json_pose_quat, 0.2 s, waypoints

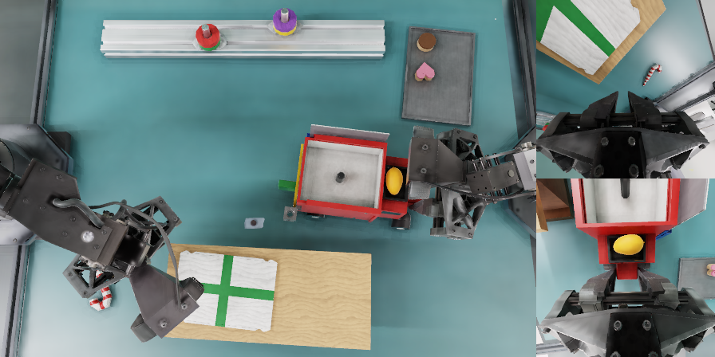R -16 -209 49, 5 40 -91, 99 -13 0, 40. L -108 214 101, 6 16 -99, -67 74 8, 19. Camera -167 -9 796, 23 4 -97, 1 -100 -4
{"right": {"position": [-0.016, -0.209, 0.049], "rotation": [0.136, -0.735, -0.646, -0.155], "gripper": 0.040}, "left": {"position": [-0.108, 0.214, 0.101], "rotation": [0.055, -0.354, 0.931, 0.066], "gripper": 0.019}}

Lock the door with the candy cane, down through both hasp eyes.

{"right": {"gripper": 0.024}, "left": {"position": [-0.124, 0.239, 0.095], "rotation": [0.114, -0.309, 0.942, 0.070]}}
